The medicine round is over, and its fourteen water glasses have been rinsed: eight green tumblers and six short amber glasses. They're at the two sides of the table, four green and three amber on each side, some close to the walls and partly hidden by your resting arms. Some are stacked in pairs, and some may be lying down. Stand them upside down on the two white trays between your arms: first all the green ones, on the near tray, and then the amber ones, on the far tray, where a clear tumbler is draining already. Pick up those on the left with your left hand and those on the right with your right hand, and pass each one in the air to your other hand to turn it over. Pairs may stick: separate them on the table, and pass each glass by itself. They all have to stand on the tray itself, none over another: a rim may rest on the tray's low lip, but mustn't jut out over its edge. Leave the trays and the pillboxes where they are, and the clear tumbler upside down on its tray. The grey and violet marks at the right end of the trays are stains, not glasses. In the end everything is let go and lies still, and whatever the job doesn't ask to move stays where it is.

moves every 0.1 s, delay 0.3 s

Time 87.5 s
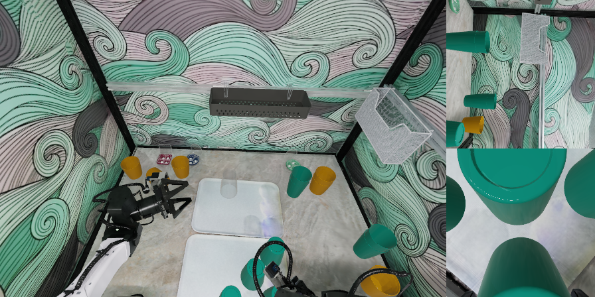C546 R540688280471589536579501562065 L472645342591500542499400502091

R505500501
R504500501
R504500501
R504500501
R505500501
R505500501
R505500501
R504500501
R504500501
R504500501
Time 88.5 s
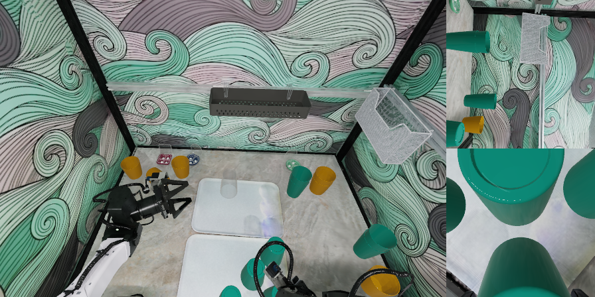C546 R540688280471588536579501561065 L472645342591500542499400502091

R504500501
R504500501
R504500501
R504500501
R504500500
R503500500
R502500500
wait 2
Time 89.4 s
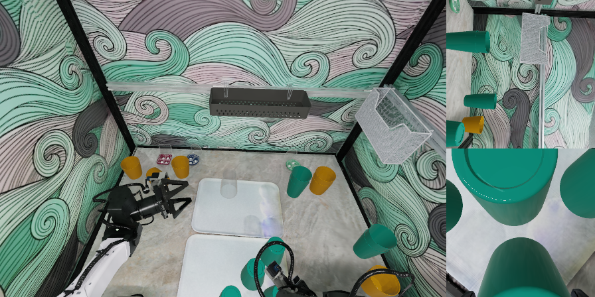C546 R541688281472588537580500561065 L472645342591500542499400502091

R501503498
R501506497
R501508496
R500509497
R498505499
R497502500
R497501500500501501515
R497501500500500501515
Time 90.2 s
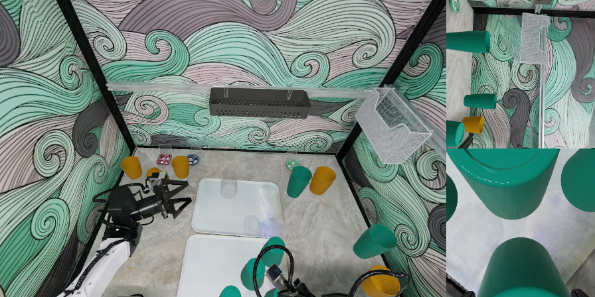C546 R542690279473589537579499561065 L472645342591500542499400502091

R497501500500500501514
R498501500
R499490499
R500479498
R502459501501501500500
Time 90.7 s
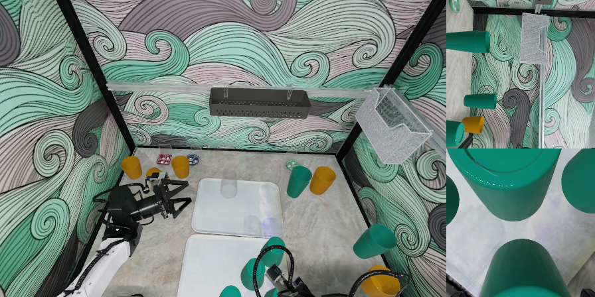C546 R541690279472589537580499561078 L472645342591500542499400502091

R504443504
R514441519503505500500
R524447532504507499500
R529463539505507497500
R525472534504503496500
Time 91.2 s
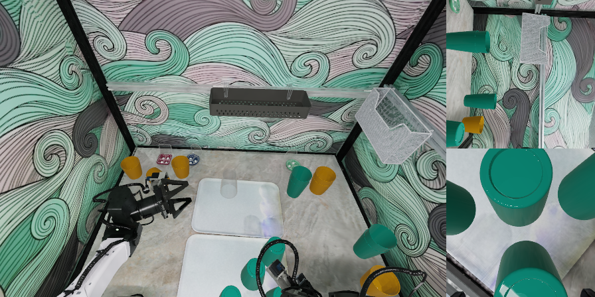C546 R540677280469587539580502560078 L472645342591500542499400502091

R518477529504500497500
R509483518502497499500
R507483520503497501514
R507482525503498502514
R508477533505500503508
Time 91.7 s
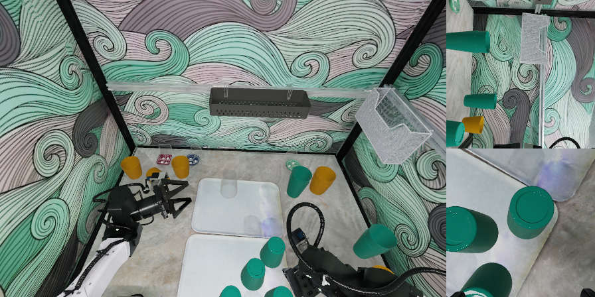C546 R551662296477583550589498545078 L472645342591500542499400502091

R501479526505498504500
R499480528505497504500
R501481532506498505500
R505478540507501506500
R500481532507499506500
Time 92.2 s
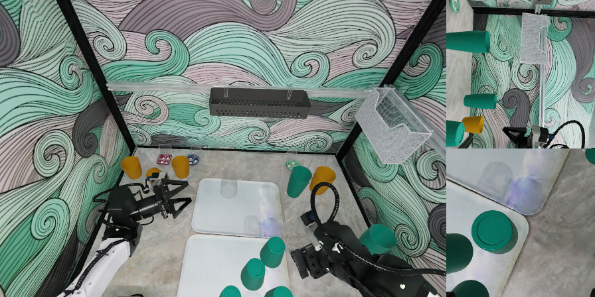C546 R558658306481582555592495539092 L472645342591500542499400502091

R499482533508498506500
R502483537509499506500
R506481544510501506500
R503482536509500505500
R501483538510499505500
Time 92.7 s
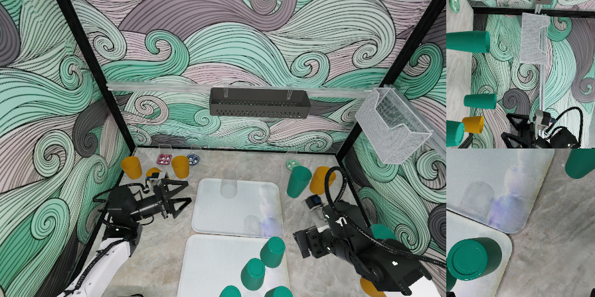C546 R564656318485579559595495530092 L472645342591500542499400502091

R503485541511500506500
R509486548512503506500
R504487539510501505500
R503491539511501505500
R505495541511501505500
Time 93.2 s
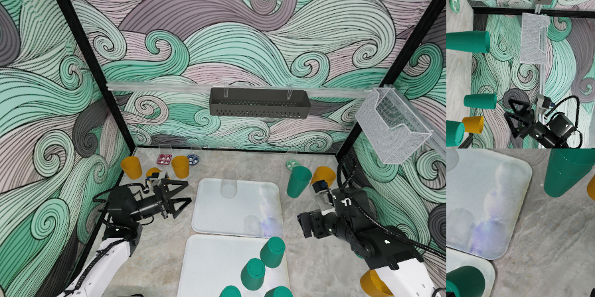C546 R570655330489576564597495523092 L472645342591500542499400502091

R511499547511504505500
R507501538508502504500
R505503538509502504500
R506504540510502504500
R509508546510504505500
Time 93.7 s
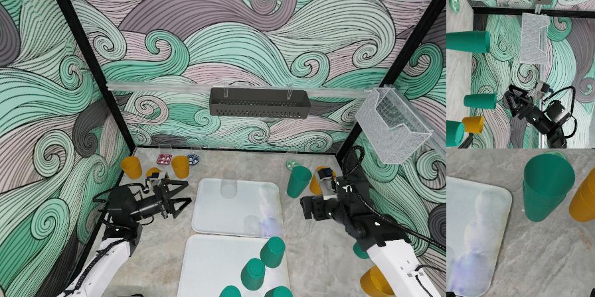C546 R575656343493570571599496514092 L472645342591500542499400502091

R507506538509503504500
R504504535509502505500
R502501532509502504500
R503502532509502504500
R503504529507502504500
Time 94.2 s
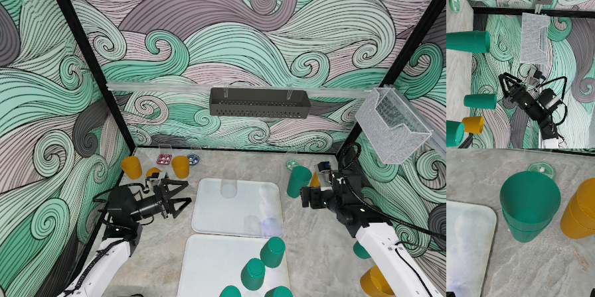C546 R580662356497566575600497507092 L472645342591500542499400502091

R503502524507502504500
R502498519506501503500
R501499516505501503500
R501500515505501502500
R501502515504501502500
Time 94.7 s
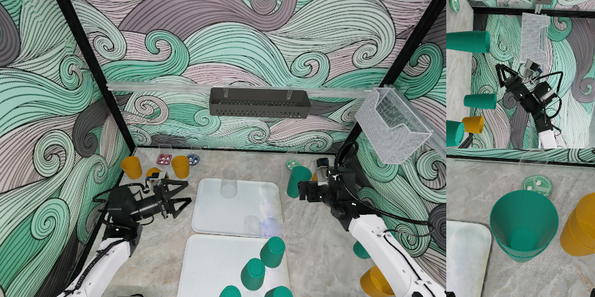C546 R581665364498562578600498504092 L472645342591500542499400502091

R501503515504501502500
R501504515503500502500
R501503514503500502500
R501501511503500502500
R500498509503500502500
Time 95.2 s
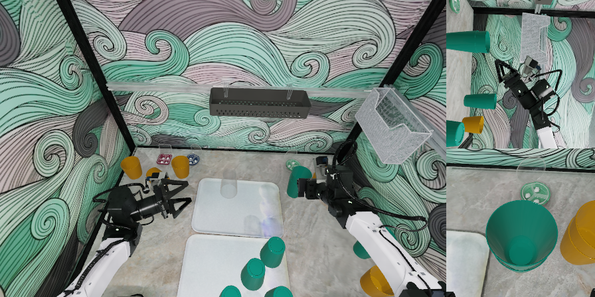C546 R581666367499560580600499502092 L472645342591500542499400502091

R501497507504500502500
R501498507503500502500
R500498506503499502500
R500498506502499502500
R500499506
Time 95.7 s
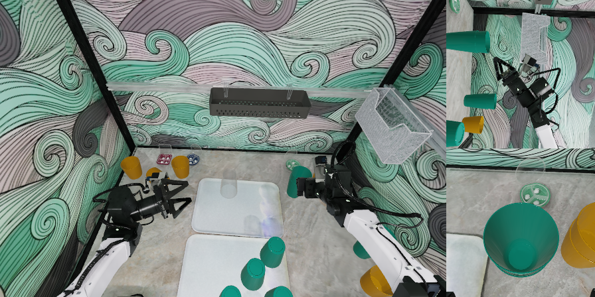C546 R581667369499560580600499502092 L472645342591500542499400502091

R500499506
R500499506
R500499506
R500499506
R500498505
R499497504
R498497502
R498497502
R498498501
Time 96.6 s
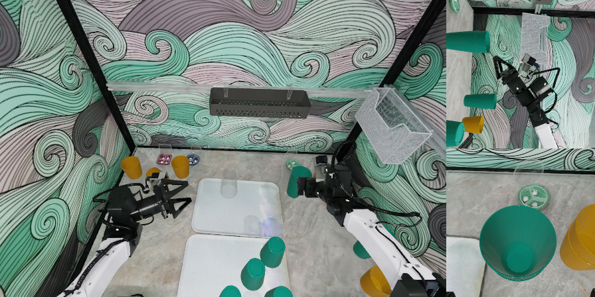C546 R582667370499559580600499501092 L472645342591500542499400502091

R499498501
R499498501
R499498501
R499498501
R498498501
R498498501
R499498501
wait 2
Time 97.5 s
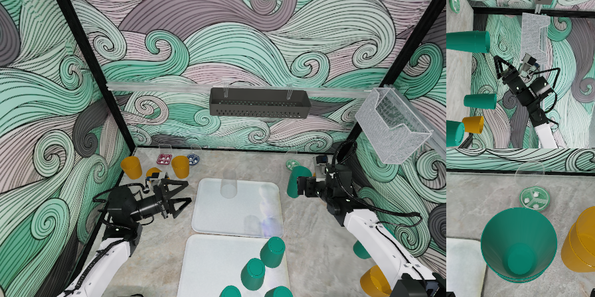C546 R582667370499559581600500502092 L472645342591500542499400502091

R499505507 L510500501
R498512513 L521500502
R498521521 L533500504
R497525525 L542500505
R497520525 L538500508
R497512526503500500500 L537498512501496500500
R497503527505500500500 L538494513502495500500
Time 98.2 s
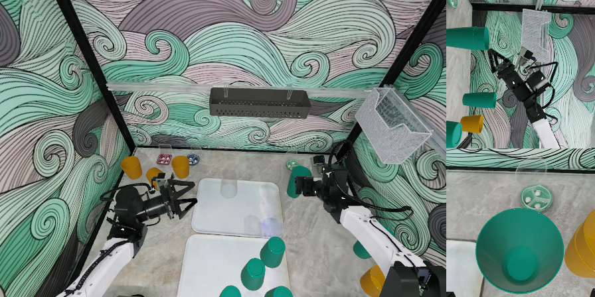C546 R582674375498561580600500502092 L481646341592501539500400502091

R497498531505500500500 L542490514504496499500
R497493523505500500500 L528487513505496499500
R497492521504500500500 L528487513505495499500
R497492518503500500500 L532487512505496498500
R497493518 L533486511505497498500
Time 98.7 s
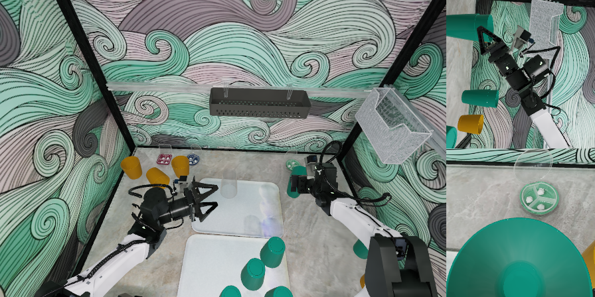C546 R582681383498561579600500502092 L496649341592504539502400506091

R498494512 L531487509505498498500
R498494506 L525486510505497498500
R498493504 L517485509505497498500
R498493503 L512486506505498498500
R498493503502500500460 L506487505505498498500
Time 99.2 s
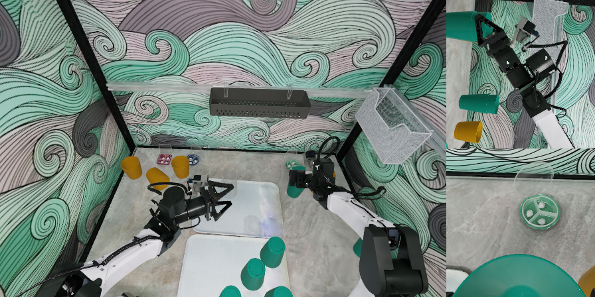C546 R582680388498559580600500502092 L508649343591505541503400506091

R498493502502500500460 L505488504504499498500
R498493502502500500460 L506488503504500498500
R498492502502500500460 L506488502504501498500
R498486502503500500460 L506488502504501498500
R498481501504500500490 L506488502504501498500
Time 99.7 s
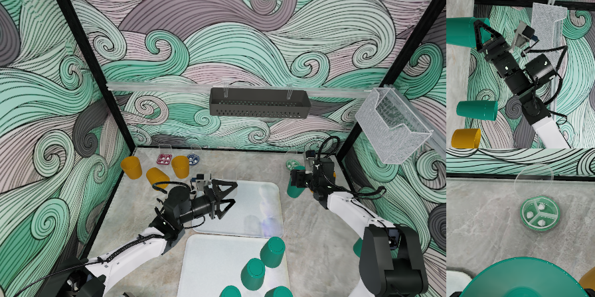C546 R581680388498559581600501502080 L509649344590505543503400505091

R498478501505500500490 L506488502504501498500
R498475501505500500490 L506488502504501498500
R498472501506500500490 L506488502504501498500
R498469500506500500490 L506489501504501498500
R498466500507500500490 L504493500503501499500
R498463500508500500490 L502497500
R498464502508500500490
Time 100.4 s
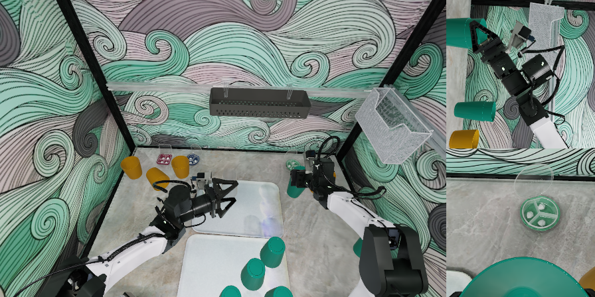C546 R581680388498559581600501502080 L510646344590503543501400503091

R498466502508500500490
R498470503507500500490
R498470503507500500490
R498470503507500500490
R498470503507500500490
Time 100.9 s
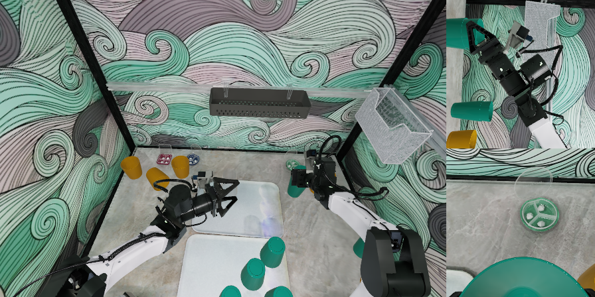C546 R581678387498559581600501502080 L511646344590502543501400502091

R498470503507500500490
R498470503507500500490
R499472503507500500490
R500480503505500500490
R500492502
hold
R499503500
R499503500
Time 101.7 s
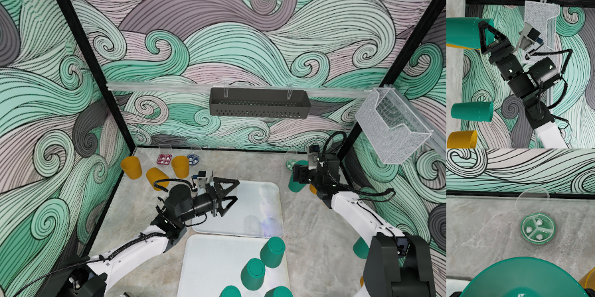C546 R581670388498554584600501502080 L511646344590502543501400502091

R500503500
R500503500
R500503500
R500503500
R500503500
R500503500
R500503500
R500503500
R500503500
R500503500
R500502500
R500502500
R504509501499500512490
R509516501498500524490
R498516500500500498490
R486517499501500467490
R489515499499499488490
R503512500497498522490
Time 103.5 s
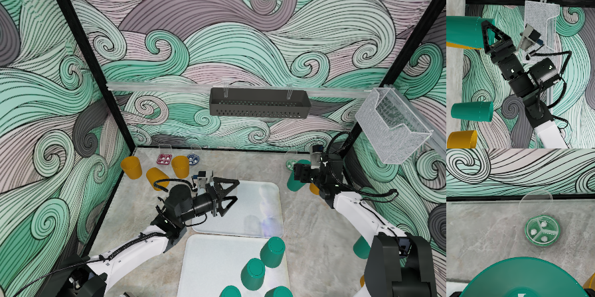C546 R584670388495552585600509501080 L511646344591502542501400502091

R512513501498501506490
R503514500500503474490
R491514499498499492490
R497514499496496524490
R507515499497500507490
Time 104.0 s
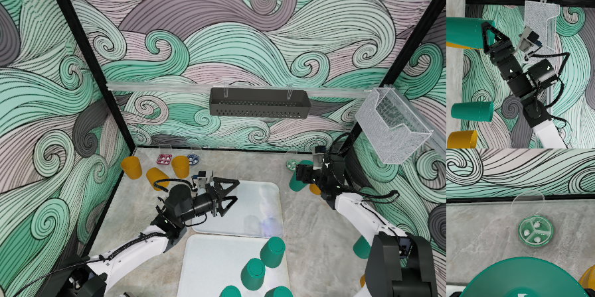C546 R585671388499551586600504498080 L511646344591502542501400502091

R501515499499503475490
R491515499498499492490
R497514499496496524490
R507515500497500506490
R501514499499503475490
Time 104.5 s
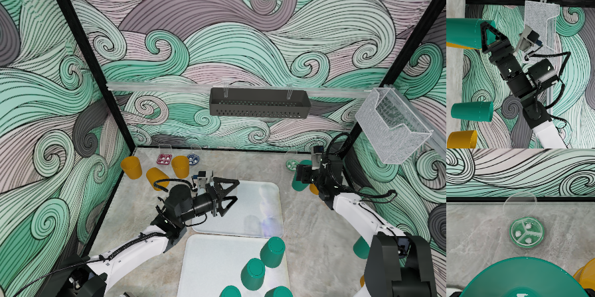C546 R579671388500551586600494503080 L511646344591502542501400502091

R491515499497499492490
R497514499496496524490
R508515500497500507490
R502514499499504475490
R487514498498500480490
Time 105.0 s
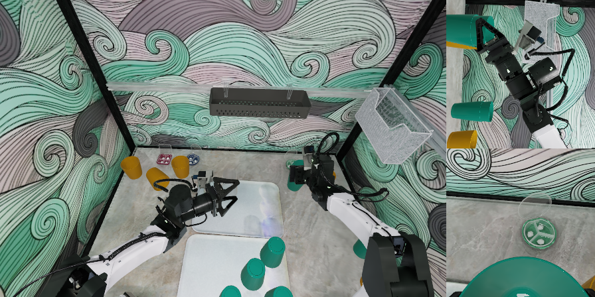C546 R578671388497551586600498504080 L511646344591502542501400502091

R488513498497497500490
R507514500496500509490
R517515500496503508490
R504514499496500504490
R496514498496498502490
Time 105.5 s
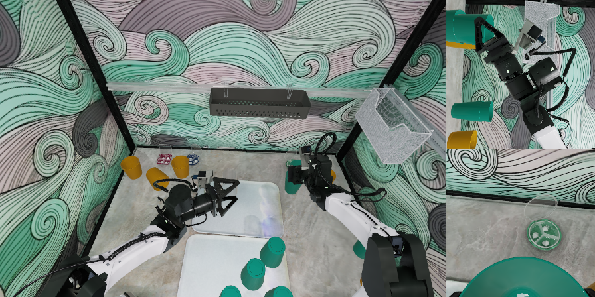C546 R578670389500551586600495504080 L511646344591502542501400502091

R495514498496498501490
R496514498497499501490
R497514498497499501490
R497514498497499501490
R497515498496499501490
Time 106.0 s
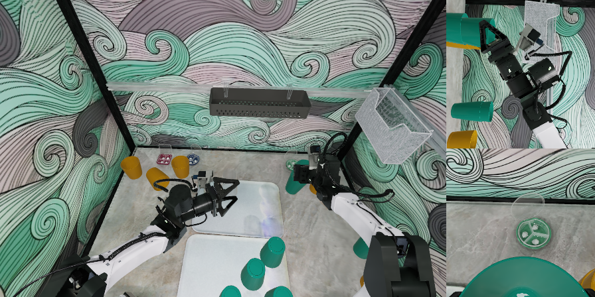C546 R583670389500551586600499501080 L511646344591502542501400502091

R498515498496499501490
R498515498496499500490
R498515498496500500490
R498515498496500500490
R498515498496500500490
R498515498496499500490
R498515498496499500490
R498515498496500500490
R498515498496500500490
R498515498496500500490
R498515498496499500490
R498515498496499500490
R498515498496499500490
R498515498496500500490
R498515498496500500490
R498514498496500500490
R498514498497500500490
R498513498497499500490
R498503501496499500490
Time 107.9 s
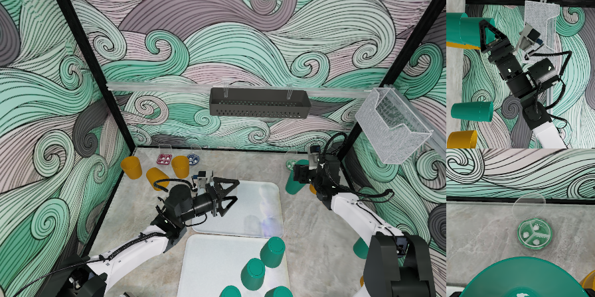C546 R582670389499551586600500501080 L511646344591502542501400502091

R499492504496499500490
R499477504498500500490
R499464502502500501490
R500469498502500501490
R500466491505500502490
R499456486509500503490
R499452486511500503490
R494463483508499511490
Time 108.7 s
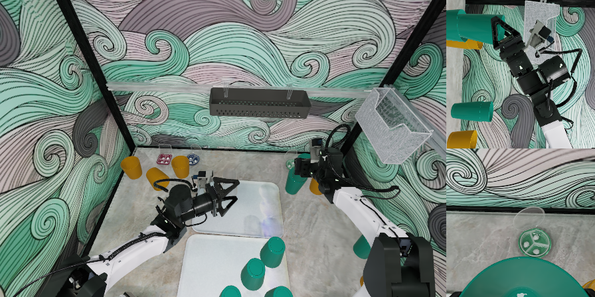C546 R582663391499550586600500501080 L511646344591502542501400502091

R488480481503498518490
R484495480498498524490
R481501479496497527490
R481499479496498529490
R480497478496497529490
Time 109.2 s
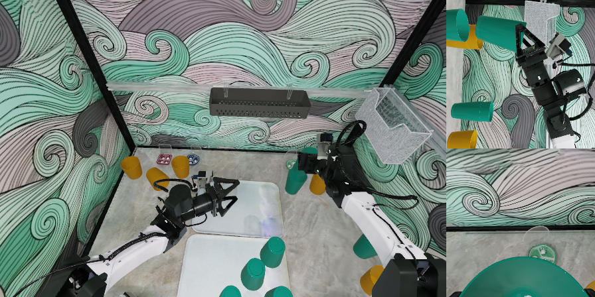C546 R580649385493541591599513501080 L511646344591502542501400502091

R480494478497498530490
R480493479497497530490
R480493479497498530490
R479492480498497530490
R479492480498497530490
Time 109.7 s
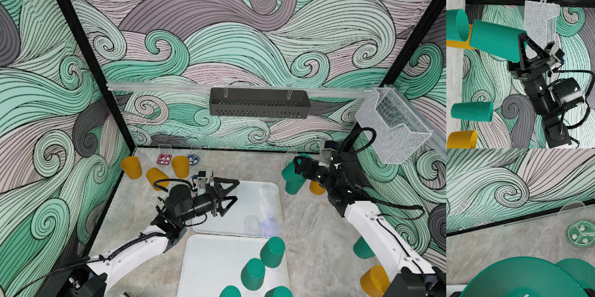C546 R573651379480541589591542501080 L511646344591502542501400502091

R478491480498497530490
R478489480499497530490
R477488479499497531490
R477488479499497531490
R477487480499497530490
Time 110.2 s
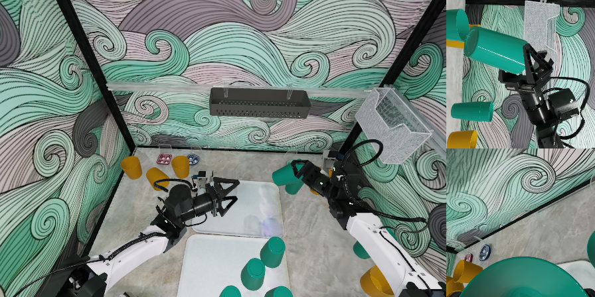C546 R567651372466535588570571499080 L511646344591502542501400502091

R477487480499497530490
R478486480500497530490
R478486479500497530490
R478486479500497530490
R477485480500497526490
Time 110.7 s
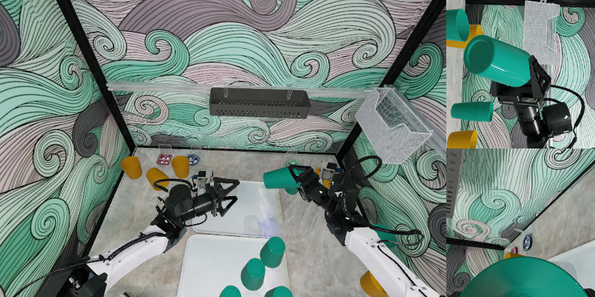C546 R559650365455523586541591496080 L511646344591502542501400502091

R478484482501498522490
R481484485502499517490
R486487488502501513490
R493490492502502509490
R496493494502502506490
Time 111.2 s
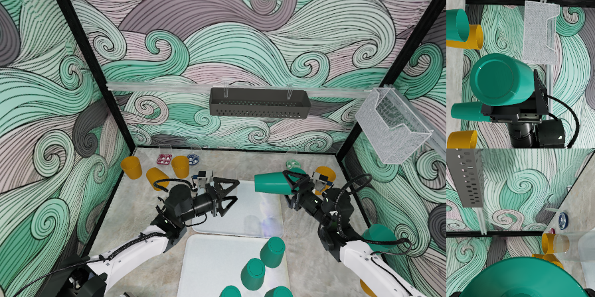C546 R550649358447511584511599495080 L511646344591502542501400502091

R497494495502502504490
R495496494502502503490
R494496493502502502490
R494497493502502502490
R495497494
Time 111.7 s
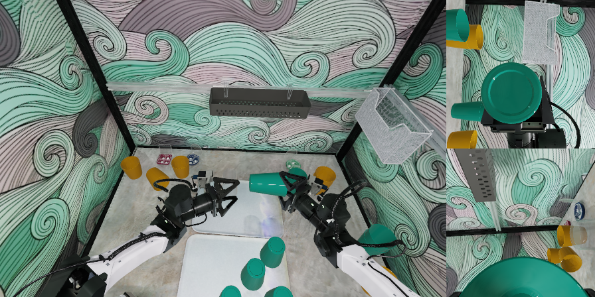C546 R545647356446505584502600495080 L511646344591502542501400502091

R498497496
R501498497
R503498498
R502498498
R502498498
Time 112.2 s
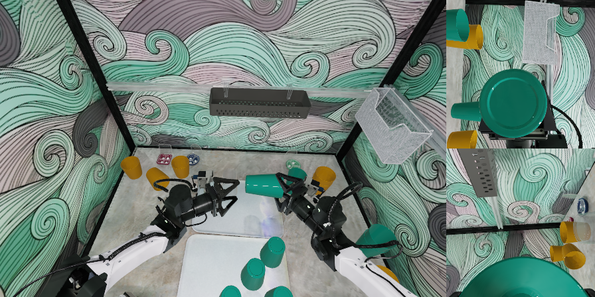C546 R542647354446504584501600495080 L511646344591502542501400502091

R502498498
R502498498
R502498498
R501498498
R501498498
R501498498
R500498499
hold
